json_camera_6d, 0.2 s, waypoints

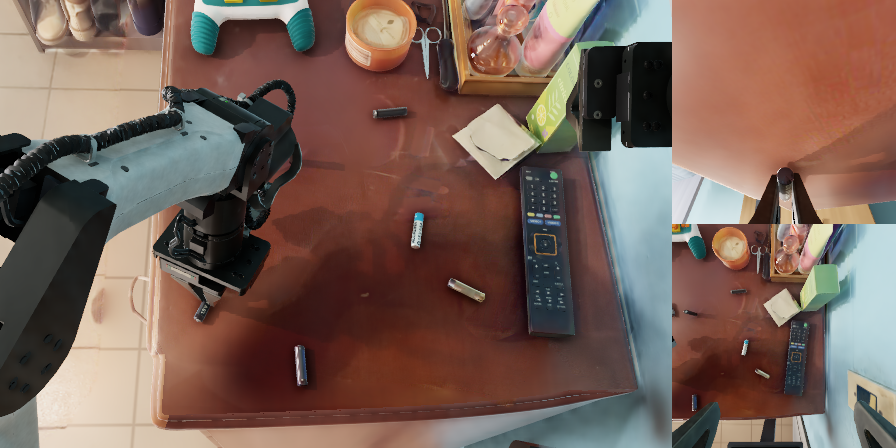R 230 -89 508, -7 -9 99, 100 -2 7, 94. L -139 76 737, -18 62 77, 91 39 -11, 10. Camera 732, 7 -39 -92
{"right": {"position": [0.230, -0.089, 0.508], "rotation": [-0.015, -0.996, -0.087, 0.998, -0.021, 0.066], "gripper": 0.094}, "left": {"position": [-0.139, 0.076, 0.737], "rotation": [0.366, -0.682, 0.633, 0.914, 0.392, -0.105], "gripper": 0.010}}

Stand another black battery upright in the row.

{"right": {"position": [0.230, -0.089, 0.508], "rotation": [-0.015, -0.996, -0.088, 0.998, -0.021, 0.065], "gripper": 0.094}, "left": {"position": [-0.136, 0.061, 0.708], "rotation": [0.393, -0.796, 0.460, 0.914, 0.393, -0.101], "gripper": 0.000}}
